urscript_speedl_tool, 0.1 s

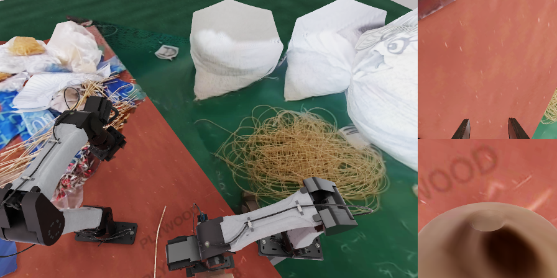R 2 772 99, -2 100 -6, 98 4 18, 81. L -313 712 440, 5 97 25, 61 -22 76, 38. Camera 869, 1 82 57, 100 -1 0

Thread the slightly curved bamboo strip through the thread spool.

speedl(in_tool([-0.020, 0.003, -0.001, -0.03, 0.03, 0.04]), a=5) # right
rq_move(47) # right
speedl(in_tool([-0.150, 0.005, -0.006, 0.09, -0.14, 0.48]), a=5) # left
rq_move(151) # left
